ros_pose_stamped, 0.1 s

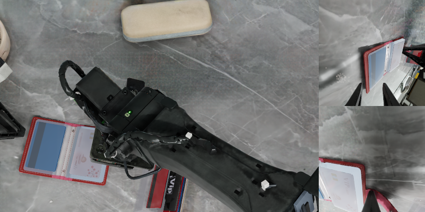R 339 66 15, 4 25 -97, -20 -95 -25, 0. L 383 241 47, -14 -66 -74, -18 -71 68, 32. Camera 156 1 752, 34 -2 -94, -6 -100 0
right_pose: {position: {x: 0.3392, y: 0.0656, z: 0.0150}, orientation: {x: -0.986, y: 0.103, z: -0.008, w: 0.127}}
right_gripper: {position: 0.0000}
left_pose: {position: {x: 0.3833, y: 0.2414, z: 0.0470}, orientation: {x: 0.925, y: -0.109, z: -0.035, w: 0.362}}
left_gripper: {position: 0.0317}

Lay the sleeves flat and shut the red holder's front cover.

right_gripper: {position: 0.0004}
left_pose: {position: {x: 0.3807, y: 0.2446, z: 0.0301}, orientation: {x: 0.921, y: -0.104, z: -0.049, w: 0.372}}
